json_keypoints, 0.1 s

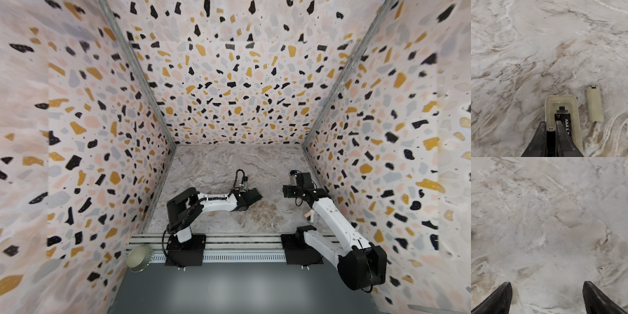R 249 -278 131, 56 4 -83, 6 -100 -1, 70. L 258 -4 102, 74 -7 -67, -11 -99 -2, 9. Camera -139 49 877, 66 -1 -75, -1 -100 0
{"right": {"points": [182.2, -282.6, 230.6, 246.4, -233.2, 131.3, 251.7, -322.8, 130.7]}, "left": {"points": [169.2, 3.5, 181.7, 256.9, -18.9, 101.6, 260.1, 10.3, 102.2]}}

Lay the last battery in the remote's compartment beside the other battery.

{"right": {"points": [182.2, -282.6, 230.5, 246.4, -232.9, 131.2, 251.8, -323.0, 130.6]}, "left": {"points": [182.9, -7.1, 172.6, 270.8, -27.2, 92.5, 273.3, -2.6, 92.9]}}
